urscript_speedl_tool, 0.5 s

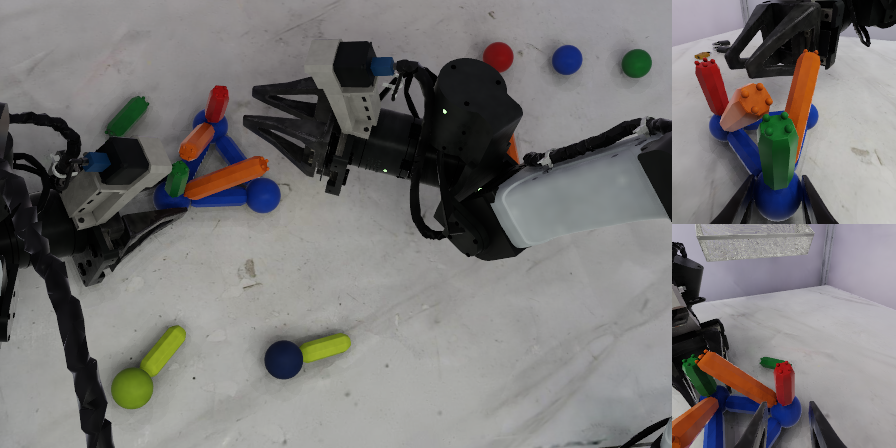R 117 656 377, -96 17 23, 24 2 97, 29. L 43 704 302, 86 24 44, 45 -1 -89, 33. Camera 728, 25 89 37, 96 -27 0

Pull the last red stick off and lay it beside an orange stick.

speedl(in_tool([0.008, -0.004, 0.037, 0.04, 0.02, -0.02]), a=5) # right
rq_move(176) # right
speedl(in_tool([0.000, 0.000, -0.001, 0.00, 0.00, 0.00]), a=5) # left
rq_move(255) # left
